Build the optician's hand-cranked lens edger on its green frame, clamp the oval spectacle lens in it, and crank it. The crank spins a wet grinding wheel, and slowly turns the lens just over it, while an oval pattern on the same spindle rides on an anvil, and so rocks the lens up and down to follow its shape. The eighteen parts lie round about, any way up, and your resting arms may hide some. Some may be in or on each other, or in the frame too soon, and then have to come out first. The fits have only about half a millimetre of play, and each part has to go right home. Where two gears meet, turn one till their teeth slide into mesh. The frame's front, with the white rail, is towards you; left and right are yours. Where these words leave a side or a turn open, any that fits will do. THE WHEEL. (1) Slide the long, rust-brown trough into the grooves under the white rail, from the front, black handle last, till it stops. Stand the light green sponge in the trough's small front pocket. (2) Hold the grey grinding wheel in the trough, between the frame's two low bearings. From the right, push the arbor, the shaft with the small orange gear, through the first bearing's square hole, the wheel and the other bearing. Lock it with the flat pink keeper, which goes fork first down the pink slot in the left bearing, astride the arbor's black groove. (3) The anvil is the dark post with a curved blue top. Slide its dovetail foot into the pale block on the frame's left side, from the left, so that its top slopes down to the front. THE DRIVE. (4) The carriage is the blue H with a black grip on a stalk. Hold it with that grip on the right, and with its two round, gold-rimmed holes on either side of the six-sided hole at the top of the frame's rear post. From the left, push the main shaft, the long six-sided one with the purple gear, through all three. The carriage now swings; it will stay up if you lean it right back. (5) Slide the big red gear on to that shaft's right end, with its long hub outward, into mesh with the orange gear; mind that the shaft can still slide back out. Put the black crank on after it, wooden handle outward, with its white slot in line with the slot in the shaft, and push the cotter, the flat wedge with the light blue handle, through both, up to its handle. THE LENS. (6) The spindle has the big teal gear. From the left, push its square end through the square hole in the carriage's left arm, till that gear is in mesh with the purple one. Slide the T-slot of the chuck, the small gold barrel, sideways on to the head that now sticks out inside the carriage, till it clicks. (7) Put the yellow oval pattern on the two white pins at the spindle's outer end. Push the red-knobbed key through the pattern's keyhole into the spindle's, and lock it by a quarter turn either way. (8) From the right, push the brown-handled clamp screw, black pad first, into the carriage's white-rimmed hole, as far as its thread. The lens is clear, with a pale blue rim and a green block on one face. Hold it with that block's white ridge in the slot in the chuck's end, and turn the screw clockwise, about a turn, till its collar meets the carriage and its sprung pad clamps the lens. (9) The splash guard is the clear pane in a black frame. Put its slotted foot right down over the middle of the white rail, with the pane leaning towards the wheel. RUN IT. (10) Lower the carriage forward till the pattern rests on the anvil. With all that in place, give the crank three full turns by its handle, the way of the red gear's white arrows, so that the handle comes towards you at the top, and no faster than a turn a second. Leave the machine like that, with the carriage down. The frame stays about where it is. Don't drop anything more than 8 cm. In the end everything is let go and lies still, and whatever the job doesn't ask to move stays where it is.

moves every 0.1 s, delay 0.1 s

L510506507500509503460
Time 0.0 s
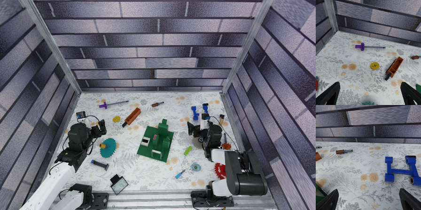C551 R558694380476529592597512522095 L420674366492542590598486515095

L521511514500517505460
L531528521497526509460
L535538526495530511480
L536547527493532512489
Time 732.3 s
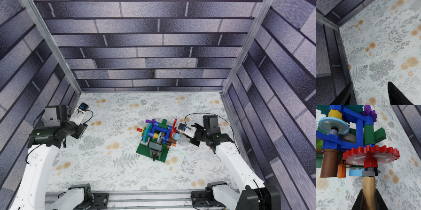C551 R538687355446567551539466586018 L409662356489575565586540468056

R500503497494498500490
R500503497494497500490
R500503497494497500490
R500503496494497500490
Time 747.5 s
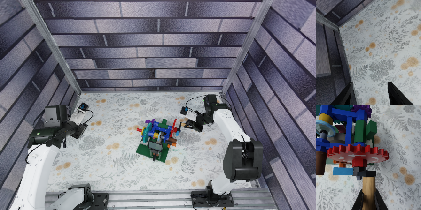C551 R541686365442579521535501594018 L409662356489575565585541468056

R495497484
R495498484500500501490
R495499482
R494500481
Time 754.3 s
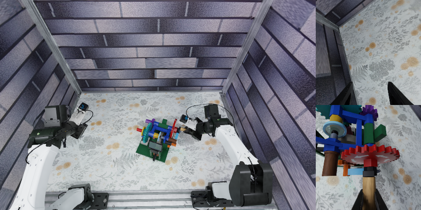C551 R539686358442574535538487592018 L409662356489575565585541468056

R487532472485498503490
R500500500500500500490
R500500500500500500490
R499501499
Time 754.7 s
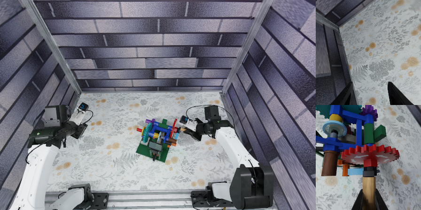C551 R539686358442573537538484591018 L409662356489575565585541468056

R498502498
R498502497
R499503496496499501490
R499503495494499501490
R499503495493499501490
R499503495492499501490
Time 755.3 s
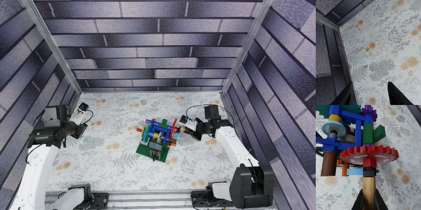C551 R539686358442574535538486591018 L409662356489575565585541468056

R499503494492499502490
R499503494492498502490
R499503493492498502490
R499503493491498502490
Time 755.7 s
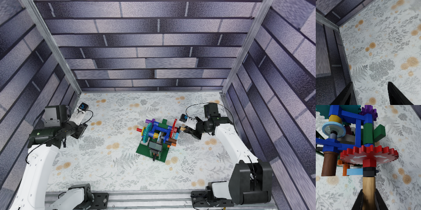C551 R539686359442575532537489592018 L409662356489575565585541468056

R499503492491499502490
R499503492491499502490
R499503492491499503490
R499503492491499503490
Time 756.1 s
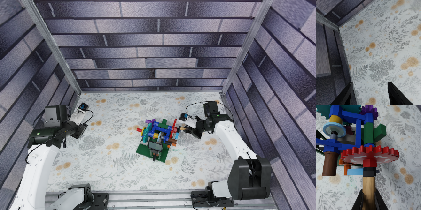C551 R539685359442576529537493593018 L409662356489575565585541468056

R499503493491499503490
R499502493491499502490
R498504490493499502490
R496505488494499502490
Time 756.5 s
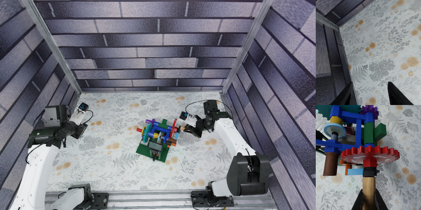C551 R539685359442577526537497593018 L409662356489575565585541468056

R495506485495500502490
R495506485495500502490
R495508484496500502490
R495510483496500502490
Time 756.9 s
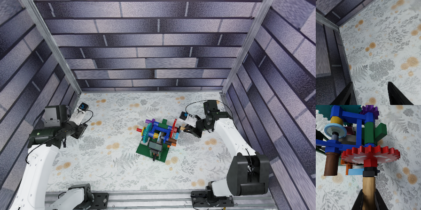C551 R539685359442577526537496593018 L409662356489575565585541468056

R494512482496500502490
R494513481495500502490
R494513482494499501490
R493515481494499501490
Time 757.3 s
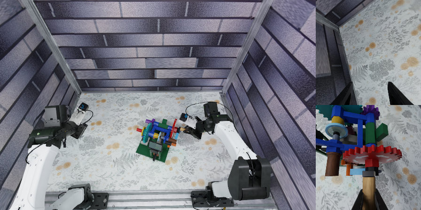C551 R539686358441576529538494592018 L409662356489575565585541468056

R493518480493499501490
R492520479493499501490
R492522478492498501490
R492523477491498501490
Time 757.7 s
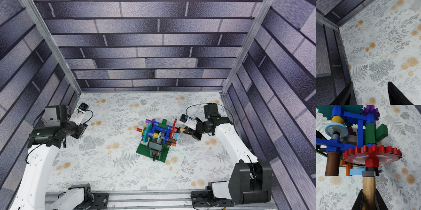C551 R538686357441574532538491592018 L409662356489575565585541468056

R491526477490498501490
R491529476489498501490
R490531476488498501490
R490534475487498501490
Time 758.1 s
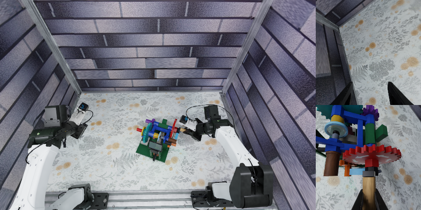C551 R538686357442573535538487591018 L409662356489575565585541468056

R500500500500500500490
R500500500500500500490
hold
R499502498
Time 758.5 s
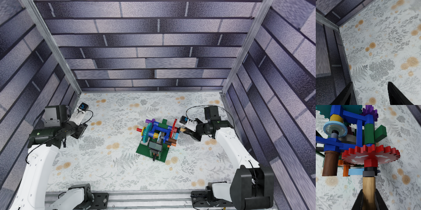C551 R539686357442573536538485591018 L409662356489575565585541468056

R499502498
R499502497497499500490
R499502496495498500490
R499502496494498500490
R500502496494498500490
R500502496495498500490
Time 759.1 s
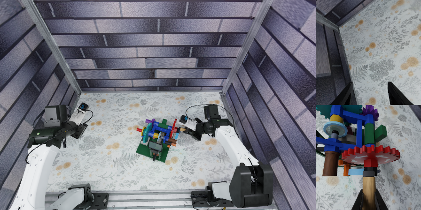C551 R539686358442574534537487592018 L409662356489575565585541468056

R500501496495498500490
R500501496494498500490
R500501496494498500490
R501501496494498500490
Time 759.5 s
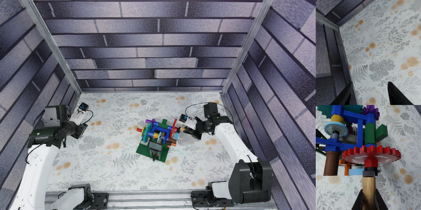C551 R539686358442576530536490593018 L409662356489575565585541468056

R500501496495498501490
R500500496495497501490
R500500496495497501490
R500500496494497501490
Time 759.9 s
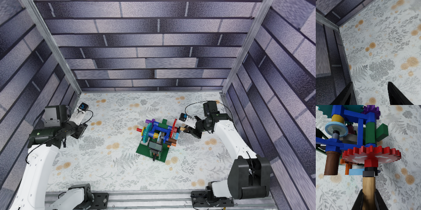C551 R539685359442577527535493593018 L409662356489575565585541468056

R500500495494497501490
R500500495495497500490
R500500495495497500490
R500499496496497500490
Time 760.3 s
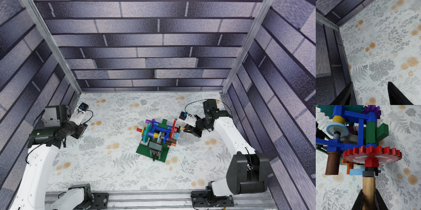C551 R539685359442578523534498594018 L409662356489575565585541468056

R501499496496496499490
R501498498497496499490
R501498499498497499490
R500499496500497499490
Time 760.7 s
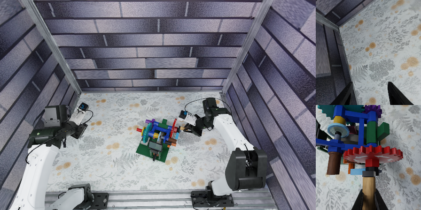C551 R539685359442579519534502594018 L409662356489575565585541468056

R499501493
R497502491501497499490
R496503489502498499490
R495505487502498499490
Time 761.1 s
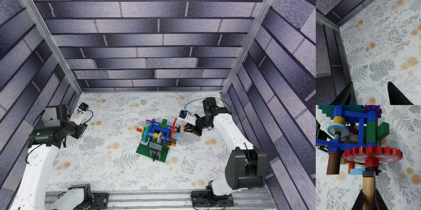C551 R539685359442579520534502594018 L409662356489575565585541468056

R495507486
R494509484
R493510483
R493511483498497500490
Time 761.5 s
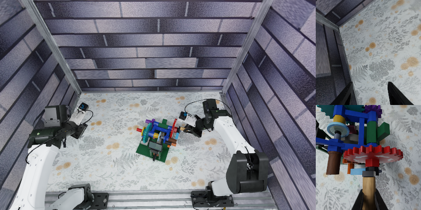C551 R539685358442578523535498594018 L409662356489575565585541468056

R493513482497497500490
R493515482497497500490
R492518481496497500490
R492519481495497500490
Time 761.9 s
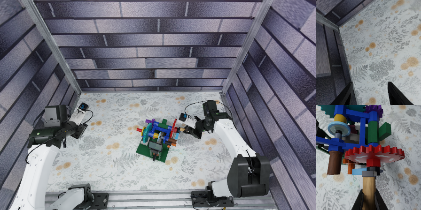C551 R538686357442577525535495594018 L409662356489575565585541468056

R492521482495497499490
R492522483495497499490
R492525484495497499490
R493526486495496499490
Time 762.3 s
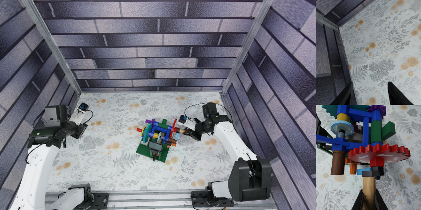C551 R538687355442577525535496594018 L409662356489575565585541468056

R493527488495496499490
R494527490497496499490
R495528493498497498490
R496527496499497498490
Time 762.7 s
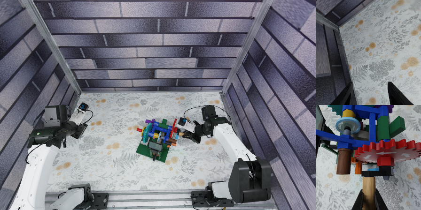C551 R537691351440577521534501594018 L409662356489575565585541468056

R497524501501497497490
R498522503502497497490
R498522505503497497490
R498519506504497497490
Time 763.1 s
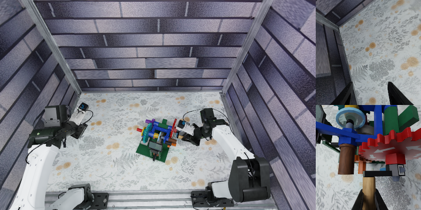C551 R536694350440578519534504594018 L409662356489575565585541468056

R499518507504497497490
R500517509505497498490
R500519510506497498490
R501520511506497498490
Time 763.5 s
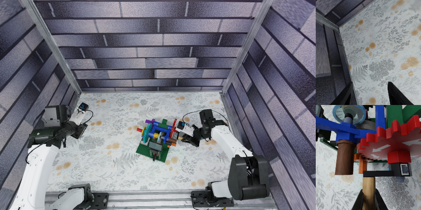C551 R536697350441579517534506594018 L409662356489575565585541468056

R501518512507496498490
R501514511507496498490
R501513512508496498490
R502513513508496498490
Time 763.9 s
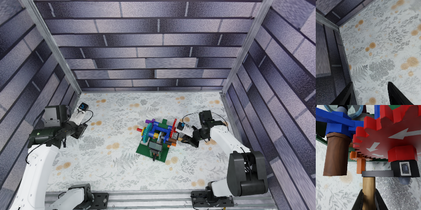C551 R536700350441579516534507594018 L409662356489575565585541468056

R502514514508496498490
R502515515508496498490
R502514515508496498490
R503513515508496498490
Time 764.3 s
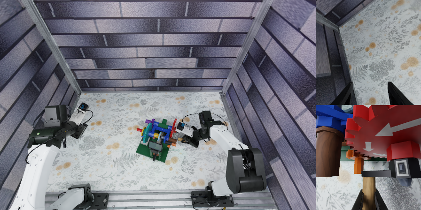C551 R537703351441579515535508594018 L409662356489575565585541468056

R503513515507496498490
R503512514506497498490
R502510512506497498490
R501506509506497498490
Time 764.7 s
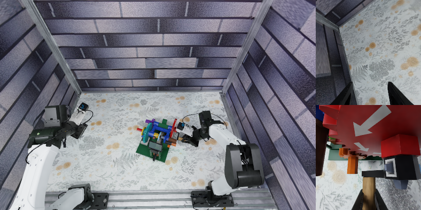C551 R538706354441579516534507594018 L409662356489575565585541468056

R501504507506497498490
R501504507506497498490
R501504507505497498490
R501504507505497498490
R501504507505497498490
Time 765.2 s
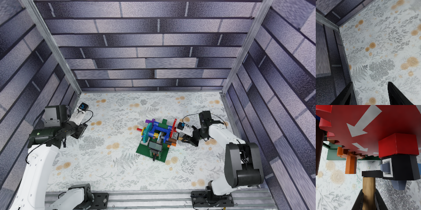C551 R538706354441579516534507594018 L409662356489575565585541468056

R501504507505497498490
R500503506505497498490
R500503505505497498490
R500503505505497498490
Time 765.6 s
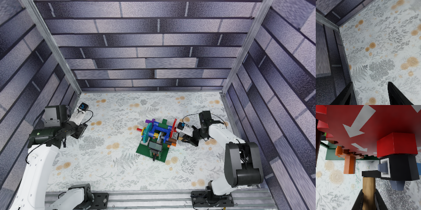C551 R538706354441579516534506594018 L409662356489575565585541468056

R501505506504498499490
R501506506502498499490
R503508512504497499490
R505508517505496498490
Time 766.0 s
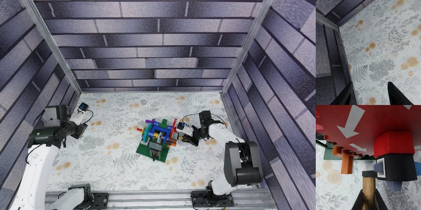C551 R538707356441579517534505594018 L409662356489575565585541468056

R506507519503496498490
R507505519501497498490
R507501517
R506499514499497499490
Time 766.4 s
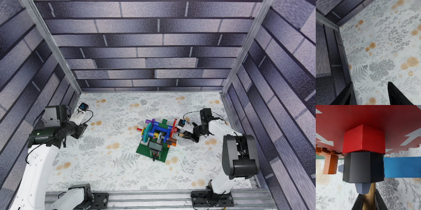C551 R541708363441579519533502594018 L409662356489575565585541468056

R506496511497498499490
R506494511497498499490
R506491509497498499490
R506488509
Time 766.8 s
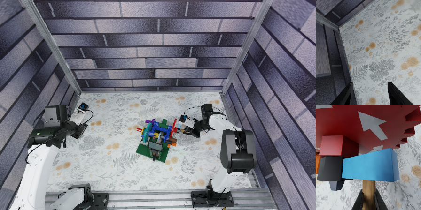C551 R542705368441579518532503595018 L409662356489575565585541468056

R506485507
R506483505
R505481503
R504479501
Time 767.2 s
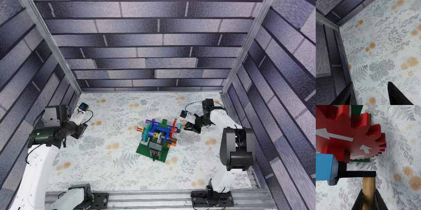C551 R543700371441579517532504595018 L409662356489575565585541468056

R502478497
R501477495499499499490
R499477491
R499475489
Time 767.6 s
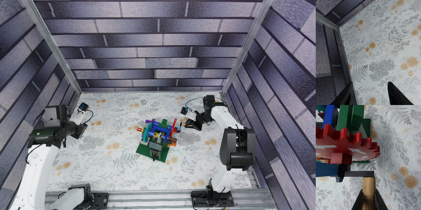C551 R543695372441579515532506594018 L409662356489575565585541468056

R497473485502500499490
R496472481
R494474477
R493479475501500499490
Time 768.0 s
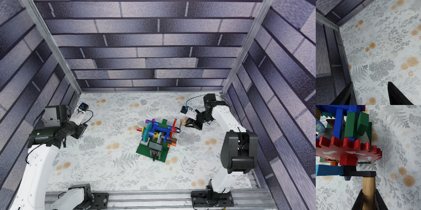C551 R542689369442579517532504595018 L409662356489575565585541468056

R493485474
R492488472501499500490
R491492470
R490496468500499501490
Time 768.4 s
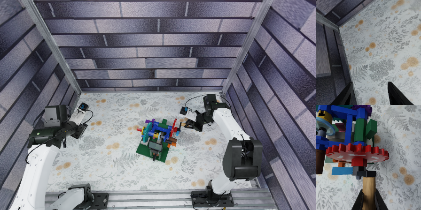C551 R541686365443579520533500594018 L409662356489575565585541468056

R489502468
R488506468
R488512469496499501490
R487517467495499502490
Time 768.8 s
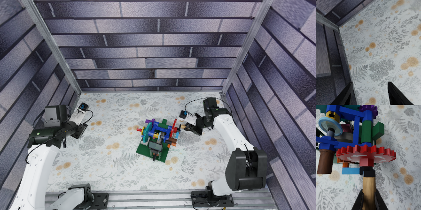C551 R540685361444578526533492594018 L409662356489575565585541468056

R487523466492498502490
R486529465490498502490
R486536466487497503490
R485543464485496502490
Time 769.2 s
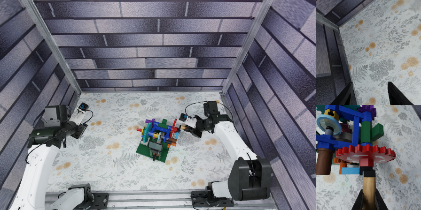C551 R540686360444575535535483592018 L409662356489575565585541468056

R486550466482496502490
R486555466479495503490
R485554464477495503490
R485556462476495504490
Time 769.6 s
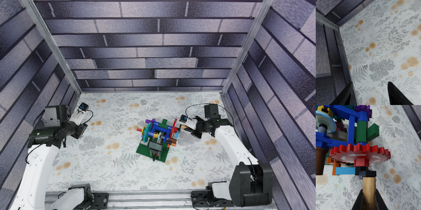C551 R541687363446573542535474590018 L409662356489575565585541468056

R484558459473495504490
R482555453470494505490
R480552447468494506490
R478548442467494507490
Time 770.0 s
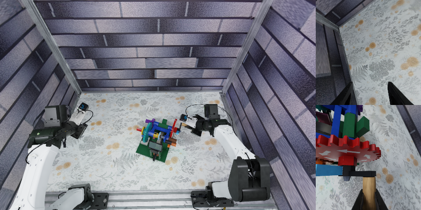C551 R543691369449572547536468588018 L409662356489575565585541468056

R476546437466493508490
R476542435466493508490
R475541434466493508490
R475540433466493509490
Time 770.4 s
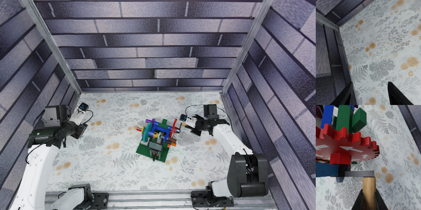C551 R543692370450572547536468588018 L409662356489575565585541468056

R475540433466493509490
R475540433466493509490
R475539433466493509490
R475539433465493509490
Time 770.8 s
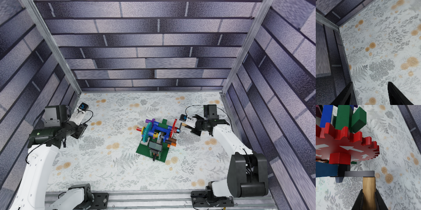C551 R543692370450572547536467587018 L409662356489575565585541468056

R475539433465493509490
R475539433465493509490
R500500500500500500490
hold
R498502497
R498503495497500501490
R498503495497501501490
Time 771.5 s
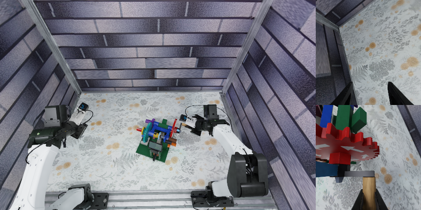C551 R543692370450572548535466587018 L409662356489575565585541468056

R497504494494500503490
R497505493491500504490
R497505493490500505490
R497505493489500505490
R498506493490500506490
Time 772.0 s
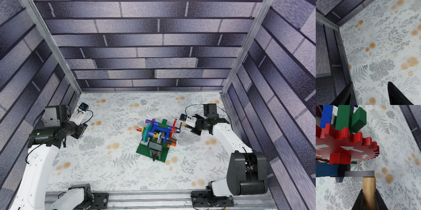C551 R543692370449573545535470589018 L409662356489575565585541468056

R498506494489501506490
R498506494490501506490
R498506494489501506490
R498506494489501506490
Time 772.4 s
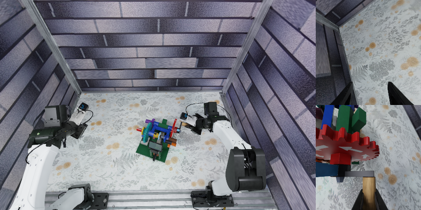C551 R543693370447574541535476590018 L409662356489575565585541468056

R498506495489501506490
R499506495489501506490
R499506495490501506490
R499506496490501506490
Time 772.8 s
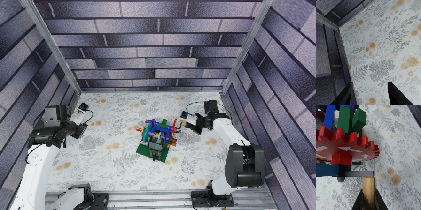C551 R543693371445575536536483592018 L409662356489575565585541468056

R499506496490501505490
R499507496490501506490
R500507496490501506490
R500507497491501506490
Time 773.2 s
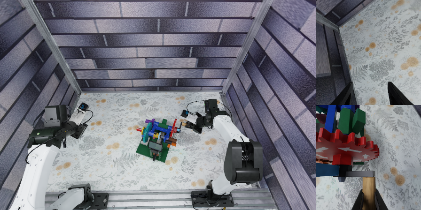C551 R543693371443576532536489592018 L409662356489575565585541468056

R500507497490501506490
R499506497491501506490
R499506497491501506490
R500505497491502506490
